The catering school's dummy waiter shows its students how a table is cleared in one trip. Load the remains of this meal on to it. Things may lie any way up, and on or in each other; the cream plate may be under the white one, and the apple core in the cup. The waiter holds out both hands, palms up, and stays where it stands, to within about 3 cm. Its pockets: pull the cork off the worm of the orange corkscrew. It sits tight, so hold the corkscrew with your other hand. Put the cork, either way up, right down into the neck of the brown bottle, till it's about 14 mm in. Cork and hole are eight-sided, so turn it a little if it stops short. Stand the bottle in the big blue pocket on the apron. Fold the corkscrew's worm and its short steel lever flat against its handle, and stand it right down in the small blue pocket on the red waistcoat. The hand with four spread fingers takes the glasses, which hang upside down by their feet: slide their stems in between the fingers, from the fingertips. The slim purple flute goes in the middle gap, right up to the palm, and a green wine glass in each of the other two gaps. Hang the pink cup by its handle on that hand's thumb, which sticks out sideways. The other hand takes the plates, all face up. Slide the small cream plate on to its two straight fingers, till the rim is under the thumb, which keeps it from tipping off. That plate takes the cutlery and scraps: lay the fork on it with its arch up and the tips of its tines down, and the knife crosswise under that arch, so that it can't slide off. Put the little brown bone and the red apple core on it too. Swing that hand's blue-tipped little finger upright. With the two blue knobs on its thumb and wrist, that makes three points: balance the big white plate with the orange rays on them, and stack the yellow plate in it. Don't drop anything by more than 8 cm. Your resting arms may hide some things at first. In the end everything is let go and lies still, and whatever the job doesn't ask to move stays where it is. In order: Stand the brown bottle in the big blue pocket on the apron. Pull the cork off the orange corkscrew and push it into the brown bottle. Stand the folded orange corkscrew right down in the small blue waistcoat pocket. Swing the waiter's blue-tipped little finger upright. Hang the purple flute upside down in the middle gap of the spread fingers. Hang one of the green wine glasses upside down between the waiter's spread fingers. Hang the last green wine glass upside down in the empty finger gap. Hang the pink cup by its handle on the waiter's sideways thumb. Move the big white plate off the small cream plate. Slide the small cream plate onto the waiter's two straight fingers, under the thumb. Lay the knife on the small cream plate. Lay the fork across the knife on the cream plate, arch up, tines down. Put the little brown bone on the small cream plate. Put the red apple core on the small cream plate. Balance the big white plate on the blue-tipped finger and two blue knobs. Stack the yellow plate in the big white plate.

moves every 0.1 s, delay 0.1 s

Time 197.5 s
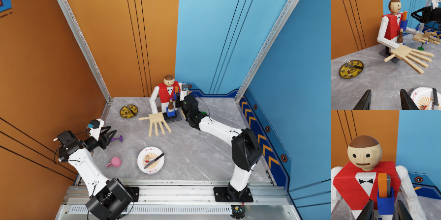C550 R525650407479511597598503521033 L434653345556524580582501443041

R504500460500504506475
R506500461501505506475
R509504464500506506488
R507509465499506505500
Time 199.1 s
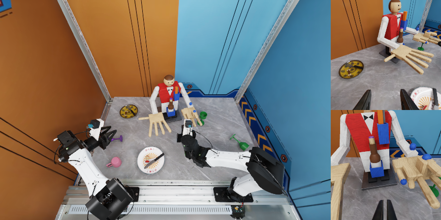C550 R530676364491519598599507508006 L434653345556524580582501443041

R518539508500508496500
R517533511500507497500
R516526511501506498500
R512517515501505499500
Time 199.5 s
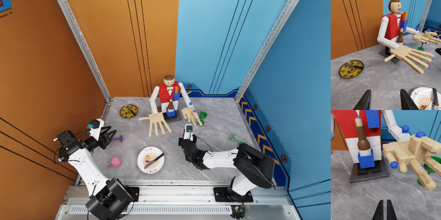C550 R535688364498521598600504502006 L434653345556524580582501443041

R506511517501503499500
R503509517
R499508516
R496507515
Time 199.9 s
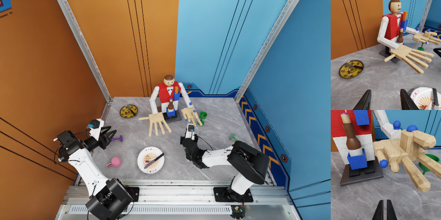C550 R538690368502520598600504497006 L434653345556524580582501443041

R495506516
R494506516
R495506516
R494506513
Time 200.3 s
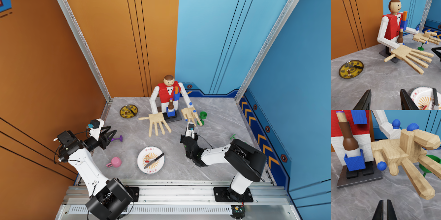C550 R539691371502520598600504497006 L434653345556524580582501443041

R494505510
R494504508
R495504507
R495505507
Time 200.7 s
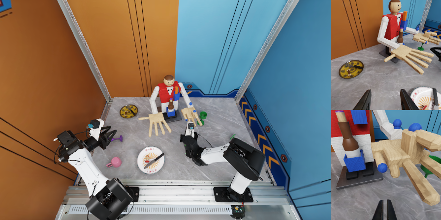C550 R538691372502520598600504497006 L434653345556524580582501443041

R495505507
R496505507
R496505507
R496505507
R496505507
R496505507
R496504506
R497502503
R498501501
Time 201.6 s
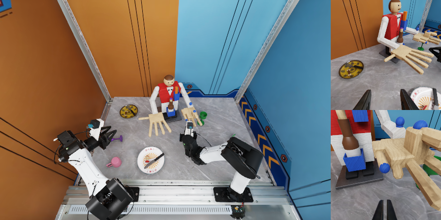C550 R538693373501520598600503498006 L434653345556524580582501443041

hold
hold
R498500507
R497500514
R497499518
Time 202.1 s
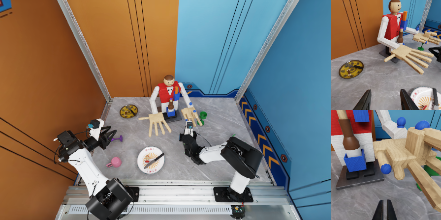C550 R537692375501520598600503498006 L434653345556524580582501443041

R497499517
R497500513
R497501508
R498502506
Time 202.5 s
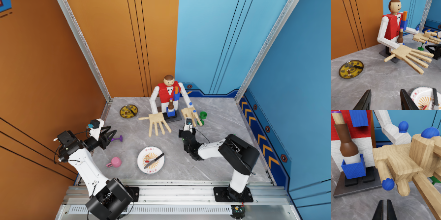C550 R537691380502519598600504498006 L434653345556524580582501443041

R498503506
R498503508
R498504509
R498504508
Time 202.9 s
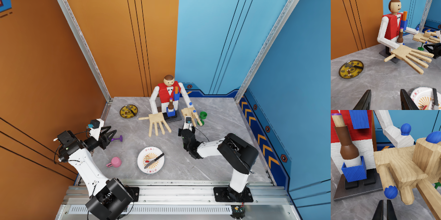C550 R536691382501519598600504498006 L434653345556524580582501443041

R499505505498500498500
R500505502498500498500
R500504500
R500504500
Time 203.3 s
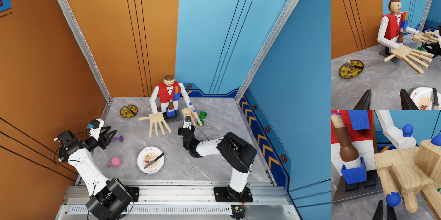C550 R536691384501519598600504498006 L434653345556524580582501443041

R501504500
R501504500
R500504500
R501504500
R500504500
R500504500
R501504500
R501504500
R501504500
R501504500
R501504500
R500504500
R500503500
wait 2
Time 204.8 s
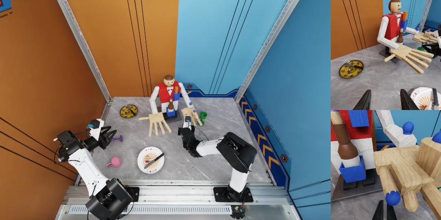C550 R536692384502520598600503498006 L434653345556524580582501443041

R500498500
R500495500
R500493500
R500490500
R500486500
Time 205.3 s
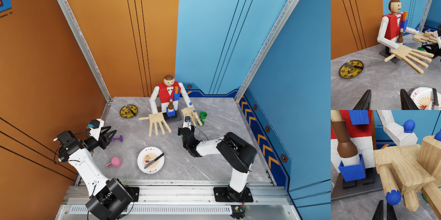C550 R536692384502522598600502498006 L434653345556524580582501443041

R500484500
R500480499
R500477499503500502500
R500477499503500502500
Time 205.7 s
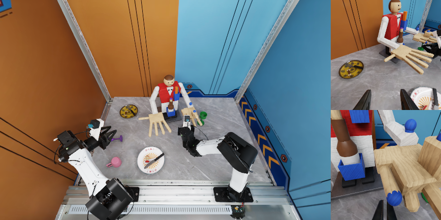C550 R536692384502523597600500498006 L434653345556524580582501443041

R500477499503500502500
R500476500503500503500
R500475500503500503500
R500472500504500504500
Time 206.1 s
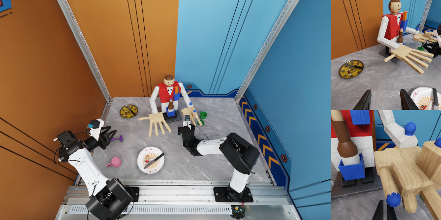C550 R536691384502524597600498498006 L434653345556524580582501443041

R500469501504500504500
R500469501505501505500
R499467503505501505500
R499467504506501506500
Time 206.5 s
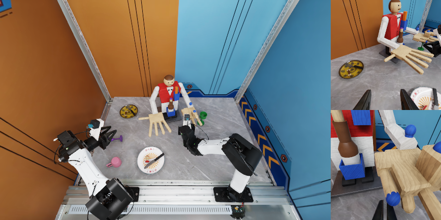C550 R536689383502526597600497499006 L434653345556524580582501443041

R499467505506501506500
R499465505507501506500
R499464506507501506500
R499465506507501506500
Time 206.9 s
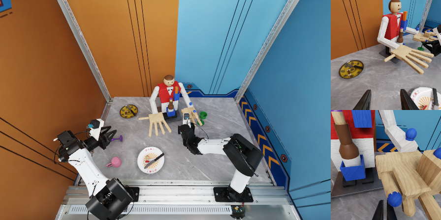C550 R535688384502526597600496499006 L434653345556524580582501443041

R500465508506501506500
R500466508506501506500
R501468508506501506500
R502470508506502506500
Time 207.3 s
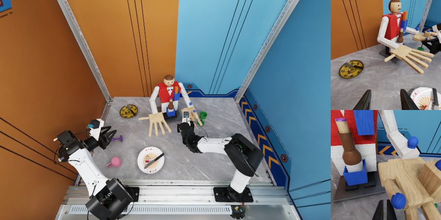C550 R534685386501525597600497500006 L434653345556524580582501443041

R503471509505502505500
R504472509505502505500
R504473510505502505500
R504475511505503504500
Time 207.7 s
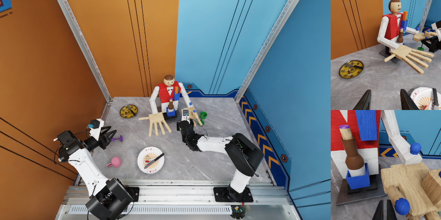C550 R533682388500525597600499501006 L434653345556524580582501443041

R505479509505503503500
R505484509504503502500
R505489508503503502500
R504490509503503502500
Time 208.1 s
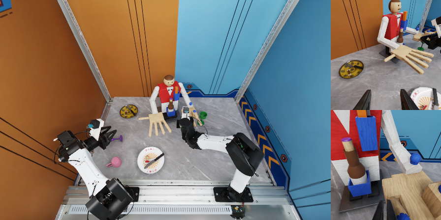C550 R532679390499523597600501501006 L434653345556524580582501443041

R504492511502503501500
R504494511502503501500
R504496510501503501500
R505497507
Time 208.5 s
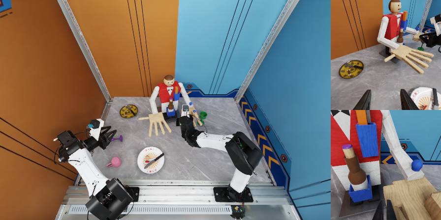C550 R532677392499521598600502500005 L434653345556524580582501443041

R506498504
R506498503
R506498503
R506498503
R506498503
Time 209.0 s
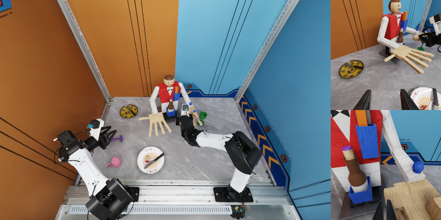C550 R532677393499521598600502500005 L434653345556524580582501443041

R506498502
R506498502
R506498502
R506498502
R506498502
R506499502
R506499502
R506499502
R506498502
R505499502
R505499502
R505499502
R505499502
R505499502
R505499502
R505499502
R505497492
R504495484
R505495478
R505495478
R504494476
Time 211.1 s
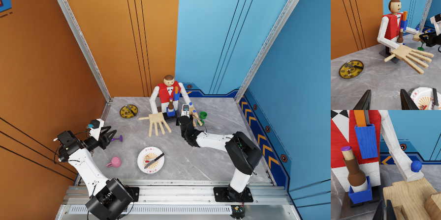C550 R532676392500521598600503499005 L434653345556524580582501443041

R502495477
R501496476
R500497477
R498499478
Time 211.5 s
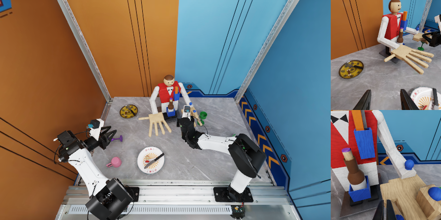C550 R534674389504519598600503496005 L434653345556524580582501443041

R493501477498496499500
R490501477498494499500
R487500478498493500500
R485500481499493500500
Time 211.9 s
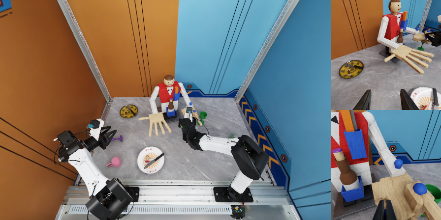C550 R537674387509519598600502491005 L434653345556524580582501443041

R485501483499492501500
R485502484498492500500
R485502485498492501500
R484500485499492501500
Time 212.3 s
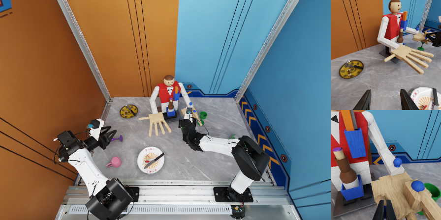C550 R538674386509520598600501490005 L434653345556524580582501443041

R484499485499492501500
R484499486499492501500
R484499486499492501500
R484499486499492501500
R484499486499491501500
R484500486499491501500
R483499486499491501500
R484499485499491501500
R484499486499491501500
R484500486499491501500
R484500486499491501500
R483500486499491501500
R484500486499491501500
R484500486499491501500
R483500486499491501500
R484500486499491501500
R484500486499491501500
R483500486499491501500
R483500486499491501500
R483500486499491501500
R483509474499490500500
R483519462498488499500
R484526456498488497500
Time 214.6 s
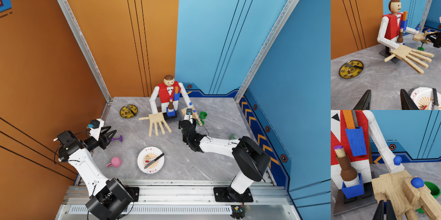C550 R537676383508520598600500492005 L434653345556524580582501443041

R488517468500491499500
R495516475501495502500
R501516478502498505500
R503520478502499506500
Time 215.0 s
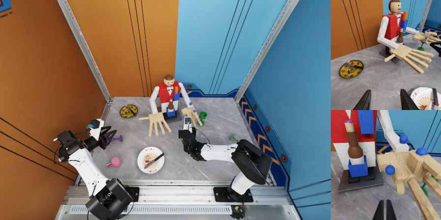C550 R536684374503523597600496498005 L434653345556524580582501443041

R502519479502499506500
R497512485502498506500
R495510496501498504500
R494509503500497503500
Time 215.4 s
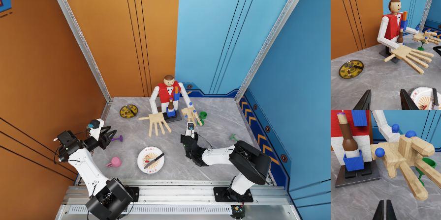C550 R539689369505521598600500495005 L434653345556524580582501443041

R494509506500497501500
R493508506500496501500
R491506506500495501500
R489505506500494501500
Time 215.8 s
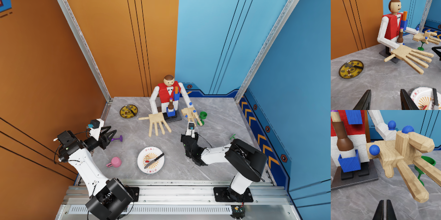C550 R541691371507520598600501493005 L434653345556524580582501443041

R488504506500494501500
R487504507500494501500
R486503504500493501500
R485502502499493501500
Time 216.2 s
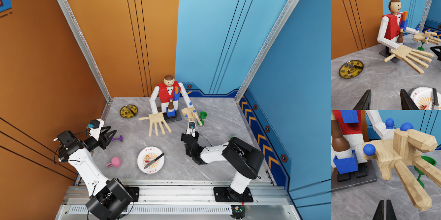C550 R542692374508520598600502492005 L434653345556524580582501443041

R485501499499493501500
R485501499499493501500
R486501498499494500500
R486502498499494500500
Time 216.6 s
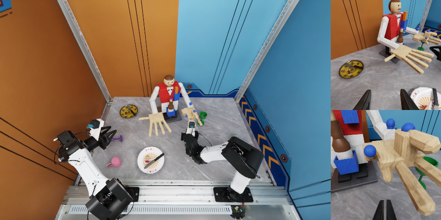C550 R541692375507520598600502493005 L434653345556524580582501443041

R486502498499494500500
R487502498499494500500
R487502498499494500500
R487502498499494500500
R487502498499494500500
R487502498499494500500
R488502498499495500500
R491502499499496500500
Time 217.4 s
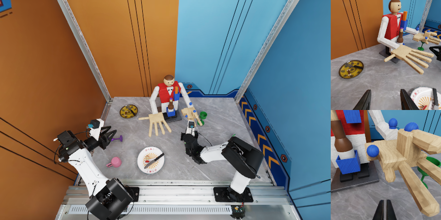C550 R540692375505520598600503495005 L434653345556524580582501443041

R494502499
R496502498
R497502498
R497502498
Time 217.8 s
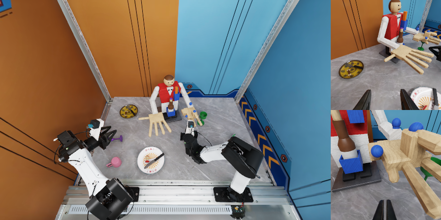C550 R539692375503520598600503496005 L434653345556524580582501443041

R497502499
R497502499
R497502499
R498502499
R498501499
R498501498
R498501498
R498501499
R499501499
hold
R496500506
R494500512
R494500516
R497502511
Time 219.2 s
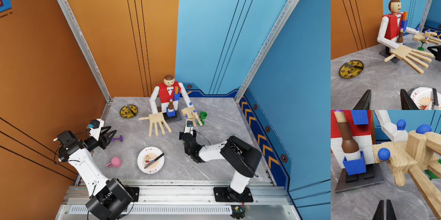C550 R537692377501520598600504498005 L434653345556524580582501443041

R500503510
R500503508
R499503509
R499502509
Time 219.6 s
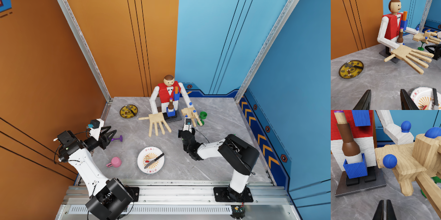C550 R536691380501520598600504498005 L434653345556524580582501443041

R499502510
R499502510
R500503507
R502504504
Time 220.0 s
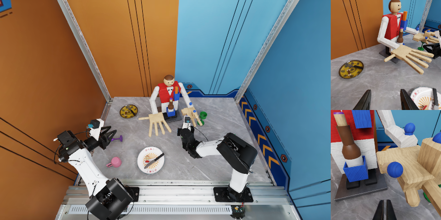C550 R534691383501520598600504498005 L434653345556524580582501443041

R502504502
R503504501
R503504501
R503503501
R503503501
R503503501
R503503501
R503503501
R502503501
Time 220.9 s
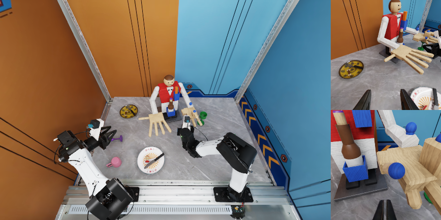C550 R534691383501520598600503498005 L434653345556524580582501443041

R502502501
hold
hold
hold
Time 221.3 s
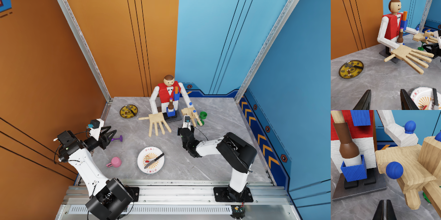C550 R535692383501521598600503498005 L434653345556524580582501443041

R500498500
R500495500
R500493500
R500489500
R500486500
R500483500
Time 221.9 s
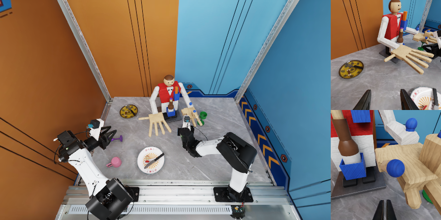C550 R535693383502523597600501498005 L434653345556524580582501443041

R500479500503500502500
R500476500503500502500
R500477500503500503500
R500477500503500503500
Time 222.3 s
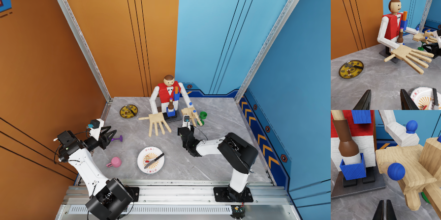C550 R535691384502523597600500498005 L434653345556524580582501443041

R500477499503500503500
R500478499502500502500
R500477499502500502500
R500476500503500502500
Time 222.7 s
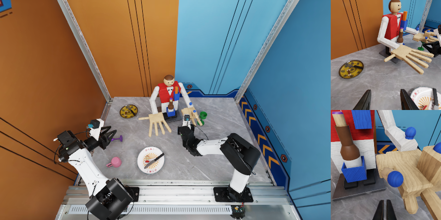C550 R535689384502523597600500498005 L434653345556524580582501443041

R500478499503500503500
R500479500502500503500
R500478501502500503500
R500478502502500503500
